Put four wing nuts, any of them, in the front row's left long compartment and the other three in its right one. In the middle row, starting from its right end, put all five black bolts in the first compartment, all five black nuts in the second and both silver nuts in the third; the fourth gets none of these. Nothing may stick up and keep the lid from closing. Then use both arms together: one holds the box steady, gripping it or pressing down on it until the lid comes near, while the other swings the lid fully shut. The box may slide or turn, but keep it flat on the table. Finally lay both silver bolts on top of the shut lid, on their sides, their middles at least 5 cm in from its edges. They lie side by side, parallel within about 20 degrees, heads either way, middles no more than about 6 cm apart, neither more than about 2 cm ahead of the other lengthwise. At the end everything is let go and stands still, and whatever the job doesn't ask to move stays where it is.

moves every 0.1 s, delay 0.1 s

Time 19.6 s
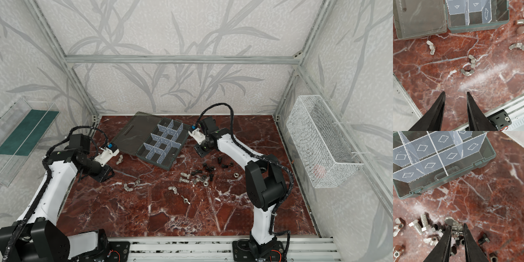C550 R499700385465586538574500567019 L405688346518593532587500450034

R475489550510497509490
R475489551510498509490
R475490550509498508490
R475490549509498508490
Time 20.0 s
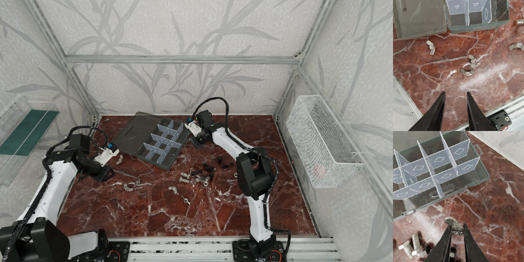C550 R493700398461582542573500568019 L405688346518593532587500450034

R475490548510497508490
R477491546509498508490
R477490548510498508490
R477497546511498508490
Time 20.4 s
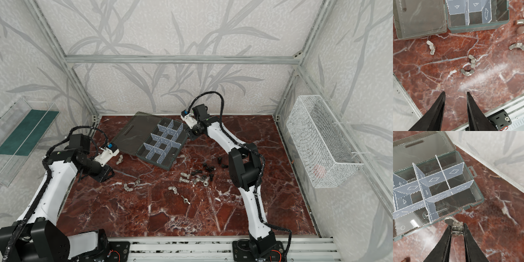C550 R486700413456576548573499568019 L405688346518593532587500450034

R477506542511498508490
R482507530509498507490
R484511524507499506490
R486512519506499505490
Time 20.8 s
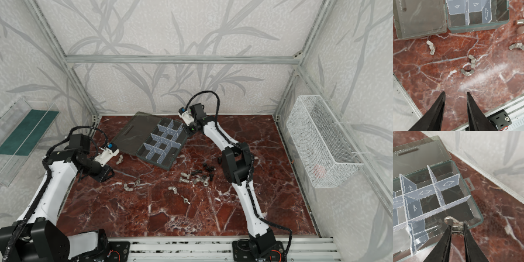C550 R482708420454574549573499569019 L405688346518593532587500450034

R485507519507499506490
R487510516506499505490
R488502513506499505514
R490497511505499504506
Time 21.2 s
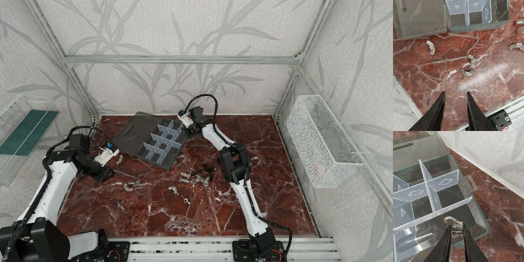C550 R481713423453572550572499569019 L405688346518593532587500450034

R491497509504500504500
R492497508504500503500
R492497507503500503500
R492497507504500503500
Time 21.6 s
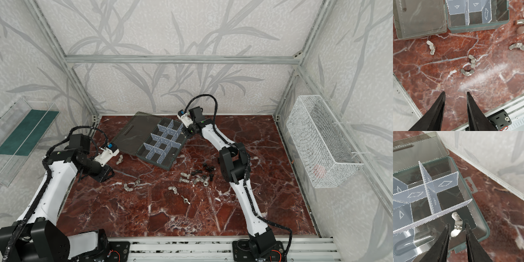C550 R480713423452572551572499569025 L405688346518593532587500450034

R493496508504500503500
R496488503501500501500
R500480498498501499500
R501462487498502498504
R502450478500503497500
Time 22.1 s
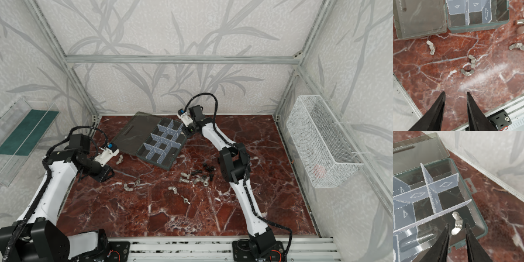C550 R481709423453573550572499569026 L405688346518593532587500450034

R503454466500504497509
R500451459502503498507
R497454458503502500500
R497466460502501500507
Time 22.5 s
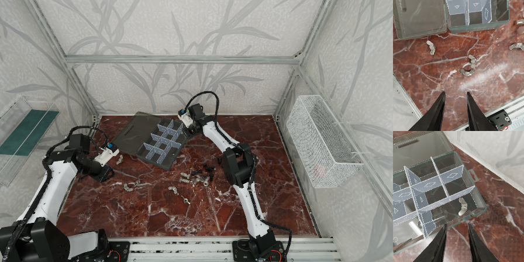C550 R483701409459579546574499568034 L405688346518593532587500450034

R499478461501502499507
R501485461500502498500
R498485472
R498482472502502500500
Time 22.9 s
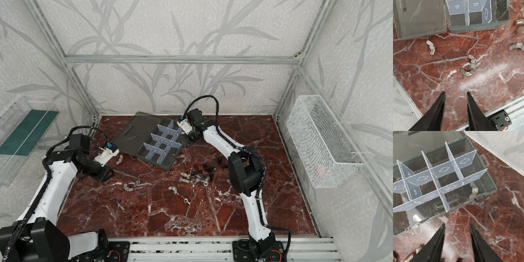C550 R485701395463583541574499568041 L405688346518593532587500450034

R500483469501502499500
R502485462499502498500
R500484469
R501486467500501499500
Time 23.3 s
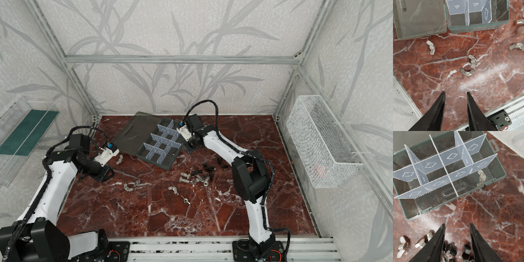C550 R486700384466586538574499568041 L405688346518593532587500450034

R503489464499502498500
R504491458497502497500
R501489466499502498500
R502489466499502498500
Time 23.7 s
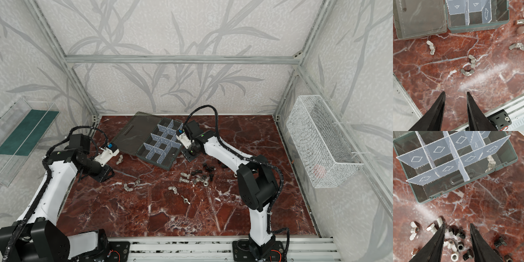C550 R487699372470589534574499568041 L405688346518593532587500450034

R504491463498502498500
R506493456497502497500
R503492466498502498500
R503492466499502498500
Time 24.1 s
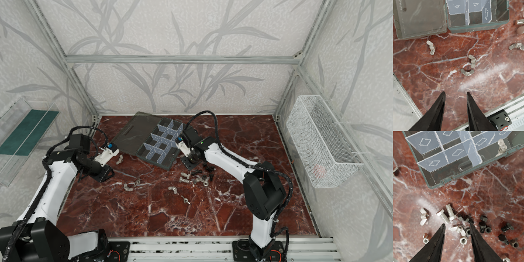C550 R489698360473591530573499568041 L405688346518593532587500450034

R504494464499503498500
R506496456498503497500
R503494468499503498500
R501493469500502499500
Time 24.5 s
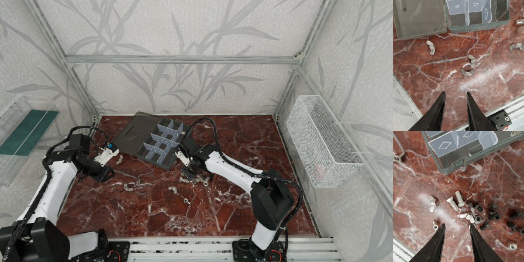C550 R490698348476593527573499568041 L405688346518593532587500450034

R500496467500502499500
R500498460499501499500
R498503459499500499500
R497509461499499500500
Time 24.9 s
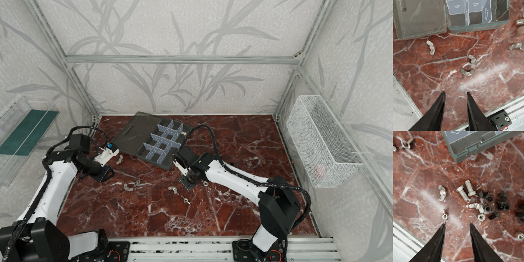C550 R489698336477594525572499569041 L405688346518593532587500450034

R497514464499499499500
R496518476500500499500
R494516489501501501500
R494515497502502501500
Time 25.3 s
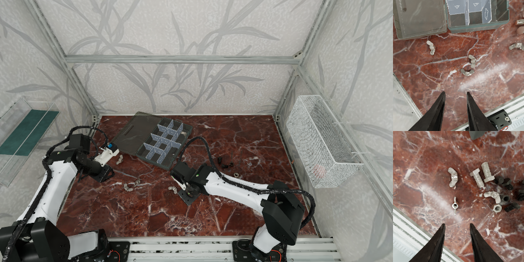C550 R489704325481596520570499571041 L405688346518593532587500450034

R493515499
R492514499501501501500
R493515500
R494514502
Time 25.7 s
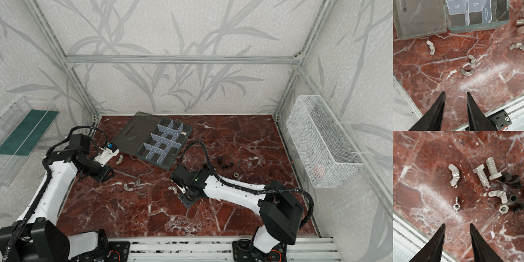C550 R489708325481596520571499571041 L405688346518593532587500450034

R495513502
R495513502501500500500
R495513502
R495512501
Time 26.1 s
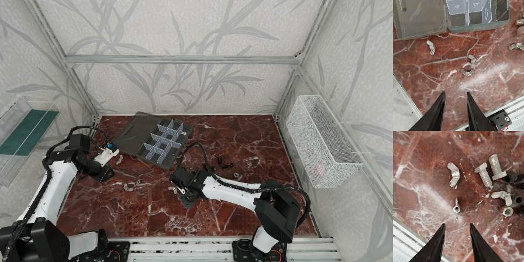C550 R488711325481596520571499571041 L405688346518593532587500450034

R496509501
R497506501
R497505501
R497505500
